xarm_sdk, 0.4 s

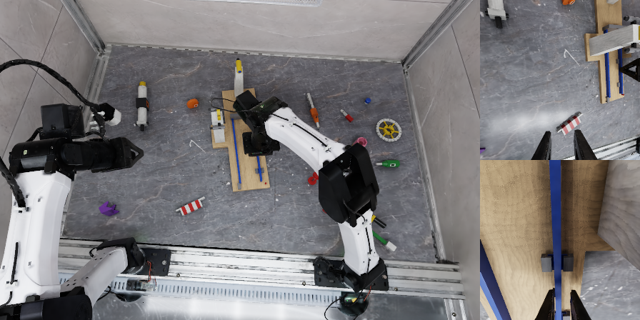R 343 -33 34, 1 -1 -100, 17 -99 1, 16. L 251 286 197, 39 -35 -85, 8 -91 41, 22. Camera 23 20 829, 34 1 -94, 6 -100 1
right.set_servo_cartesian([343.1, -32.6, 34.0, 179.4, -0.4, 9.9])
right.set_gripper_position(145)
left.set_servo_cartesian([251.0, 286.4, 197.3, 154.5, -18.9, 13.6])
left.set_gripper_position(196)

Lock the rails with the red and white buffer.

right.set_servo_cartesian([305.9, -32.4, 89.0, 180.7, -1.2, 21.2])
right.set_gripper_position(418)
left.set_servo_cartesian([251.0, 286.4, 197.2, 154.6, -18.9, 13.6])
left.set_gripper_position(185)
